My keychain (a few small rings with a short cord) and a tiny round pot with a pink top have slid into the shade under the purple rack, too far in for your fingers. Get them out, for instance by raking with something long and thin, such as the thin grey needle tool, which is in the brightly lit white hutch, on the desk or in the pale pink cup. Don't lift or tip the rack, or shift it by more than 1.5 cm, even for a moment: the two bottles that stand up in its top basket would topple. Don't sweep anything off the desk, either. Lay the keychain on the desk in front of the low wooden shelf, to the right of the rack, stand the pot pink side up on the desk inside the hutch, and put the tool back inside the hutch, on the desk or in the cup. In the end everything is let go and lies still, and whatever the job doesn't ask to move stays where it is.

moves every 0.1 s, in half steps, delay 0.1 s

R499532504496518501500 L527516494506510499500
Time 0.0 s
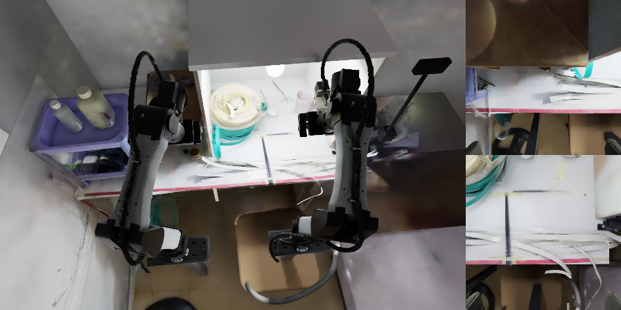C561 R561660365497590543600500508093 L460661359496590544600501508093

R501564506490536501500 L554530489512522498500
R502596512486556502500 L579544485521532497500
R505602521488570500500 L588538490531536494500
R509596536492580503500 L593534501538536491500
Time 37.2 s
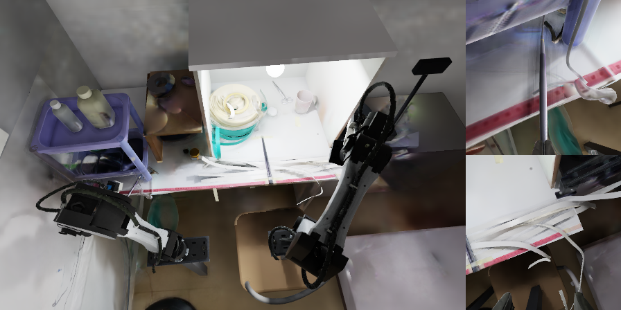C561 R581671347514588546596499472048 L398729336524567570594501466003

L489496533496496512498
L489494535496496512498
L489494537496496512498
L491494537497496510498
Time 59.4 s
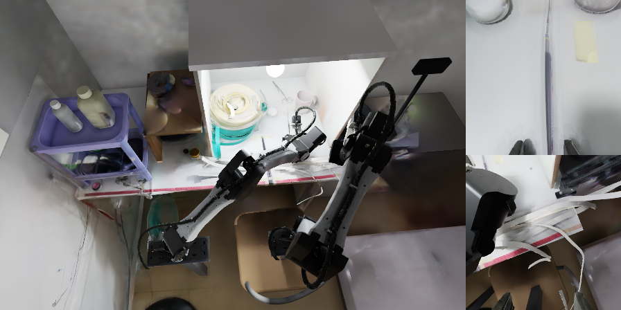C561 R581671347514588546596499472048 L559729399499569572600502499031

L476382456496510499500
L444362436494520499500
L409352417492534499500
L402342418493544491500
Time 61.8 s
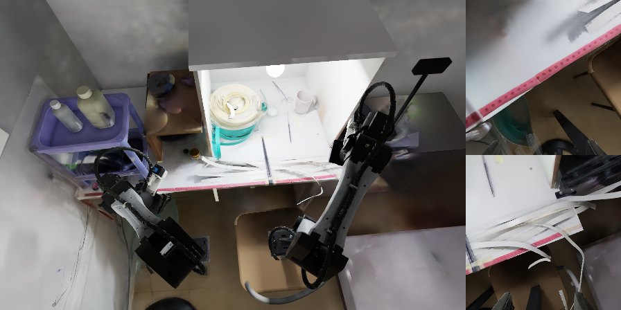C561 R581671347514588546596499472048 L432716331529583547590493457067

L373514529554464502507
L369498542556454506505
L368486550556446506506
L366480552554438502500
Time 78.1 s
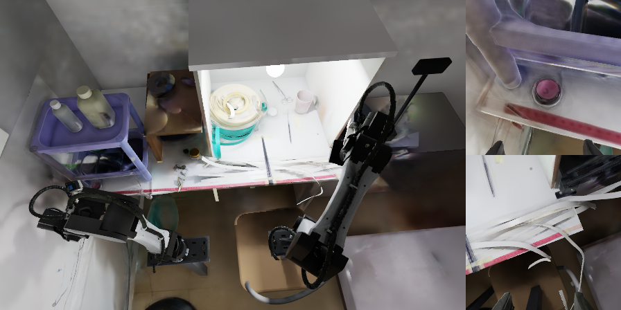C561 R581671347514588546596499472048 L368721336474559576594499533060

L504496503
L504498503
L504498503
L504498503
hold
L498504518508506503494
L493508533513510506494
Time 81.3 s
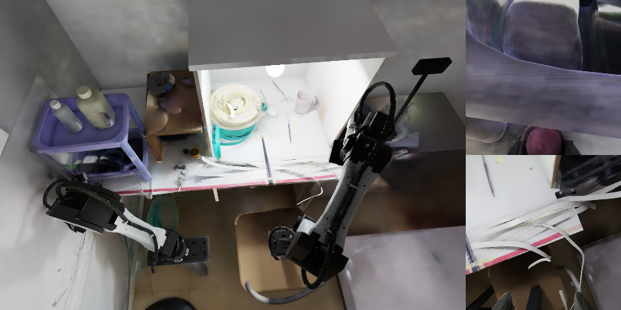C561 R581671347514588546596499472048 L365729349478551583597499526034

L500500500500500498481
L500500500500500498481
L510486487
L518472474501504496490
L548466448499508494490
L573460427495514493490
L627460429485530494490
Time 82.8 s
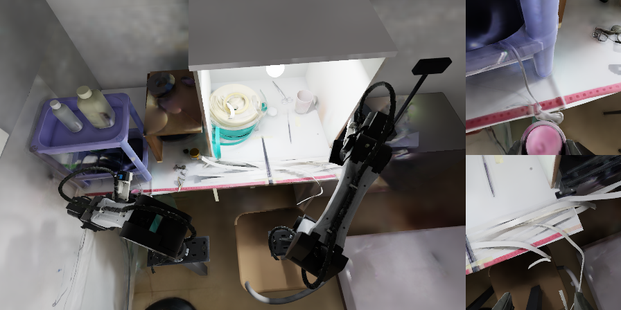C561 R581671347514588546596499472048 L415712335512572568598503480034

L686464514485528480490
L669456534493520481490
L651446547499512482490
L637442563504506482490
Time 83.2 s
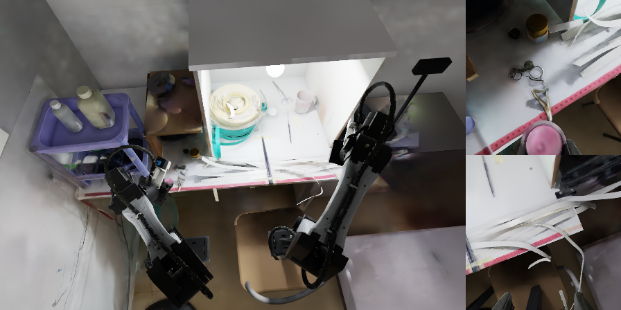C561 R581671347514588546596499472048 L450702342534572560587502450034

L624432582512500486490
L621430600520494489490
L621430614526490489490
L622446622528480488490
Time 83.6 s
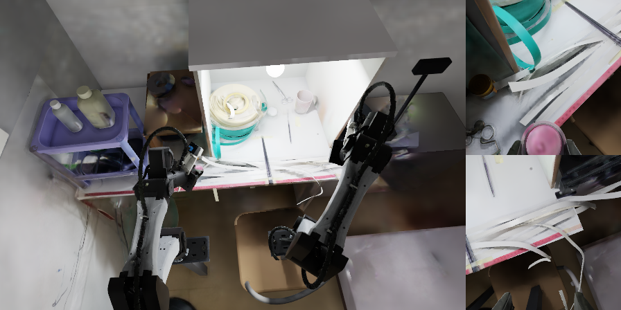C561 R581671347514588546596499472048 L472696350545569556579499439034

L621454630530474486490
L619472634532466486490
L618478638534462485490
L616492637534456485490
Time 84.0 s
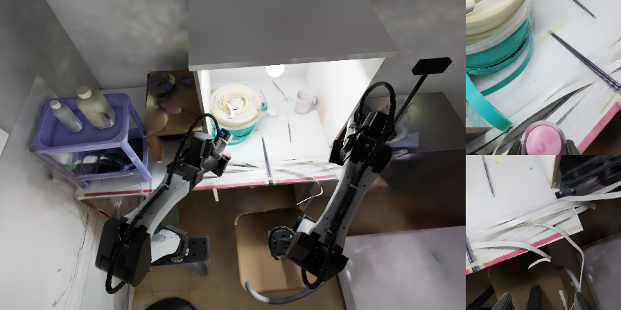C561 R581671347514588546596499472048 L495700365544568559580499440034

L612504637532452484490
L609512634530450486490
L607516632530450486490
L607518630528450486490
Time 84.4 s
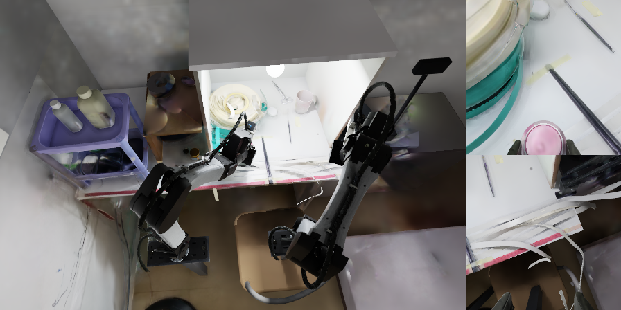C561 R581671347514588546596499472048 L519712385533563570589503455034

L608520626528452486490
L597524613524458487490
L585528599522464489490
L557536572515476492490
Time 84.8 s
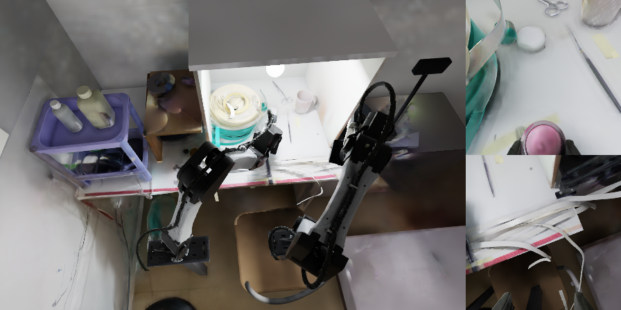C561 R581671347514588546596499472048 L539721402523556580596502471034

L539544554509486493490
L514528530505492497490
L505504519506494497490
L498484514506494497490
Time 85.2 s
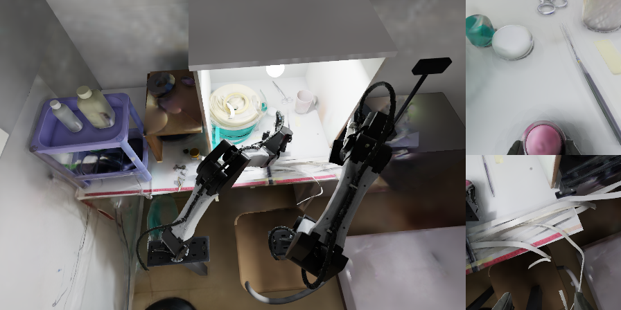C561 R581671347514588546596499472048 L545729407521554581597501474034

L496486512506494497490
L496486512506494497490
L497486510506494499490
L497488510504496499490
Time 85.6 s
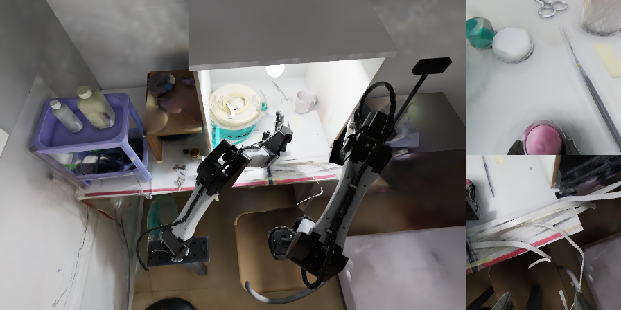C561 R581671347514588546596499472048 L545728407521553582597501475034

L497492508
L497496504
hold
hold
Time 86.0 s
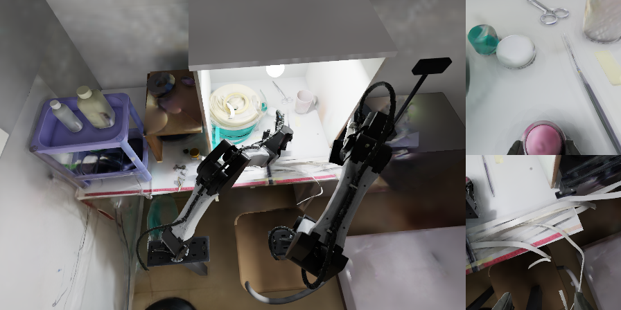C561 R581671347514588546596499472048 L545727408520552583597501476034

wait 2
L500508500
L500516500
L500520500
L500522498
L500518498
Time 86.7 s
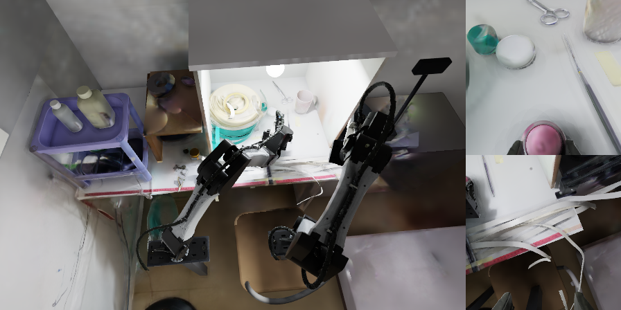C561 R581671347514588546596499472048 L545728408520551583597500476034

L498512498
L498510498500500500518
L498510498500500502518
L499510496500500502514
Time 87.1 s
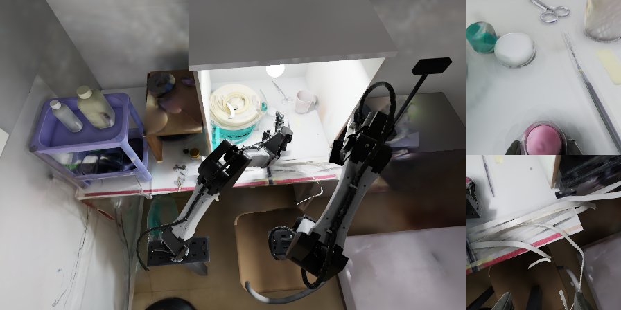C561 R581671347514588546596499472048 L545728408521551584597500476043

L497512495
L496512497
L496510497
L497480490
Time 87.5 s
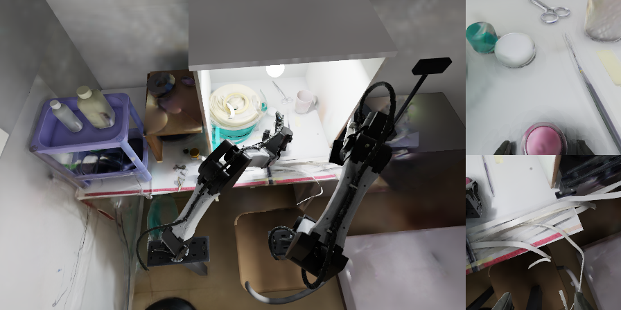C561 R581671347514588546596499472048 L545729409520551584597500476050

L498448484
L489420466
L483392447
L477370432
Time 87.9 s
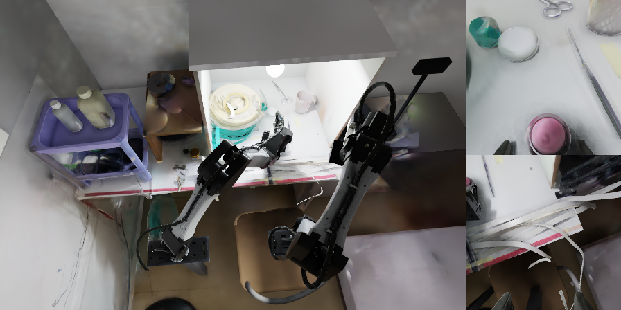C561 R581671347514588546596499472048 L544727406519553583597502477050

L474370424
L468394425
L466418429
L472450454
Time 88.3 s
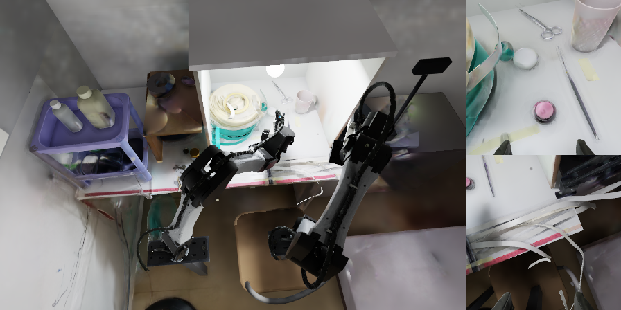C561 R581671347514588546596499472048 L541708394521550584597500476050

L480470473
L486482488
L487486490
L487484490
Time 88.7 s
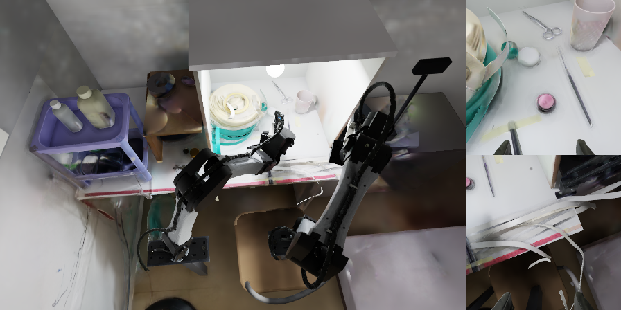C561 R581671347514588546596499472048 L540707392520551584597501476050

L489482490
L491480493
L497480495
L498486498
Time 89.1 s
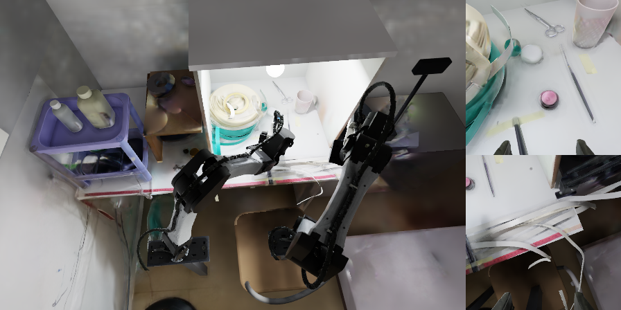C561 R581671347514588546596499472048 L539706391519552583597501477050

hold
hold
hold
hold
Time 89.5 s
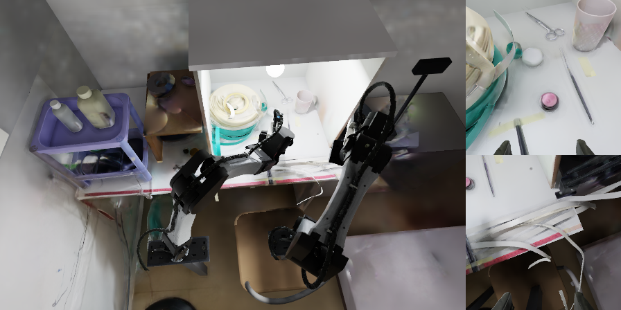C561 R581671347514588546596499472048 L538704391519551584597501477050

hold
hold
hold
hold
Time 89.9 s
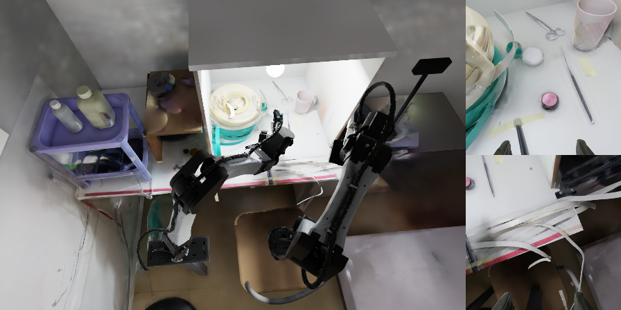C561 R581671347514588546596499472048 L538704391519551584597501477050

hold
hold
hold
hold
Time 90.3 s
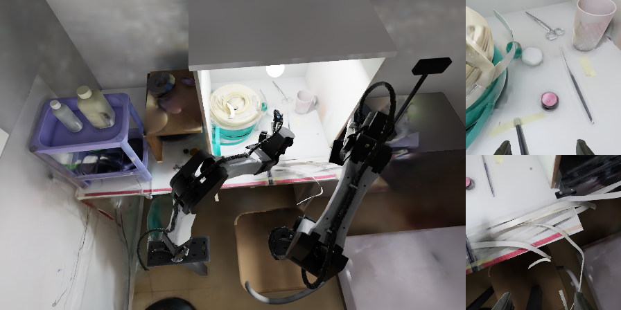C561 R581671347514588546596499472048 L538704391519551584597501477050

hold
hold
hold
hold
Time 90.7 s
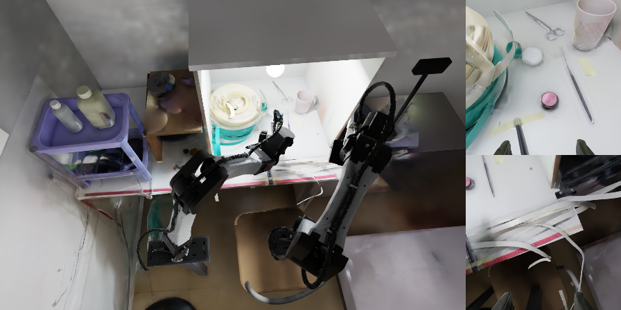C561 R581671347514588546596499472048 L538704391519551584597501477050

done
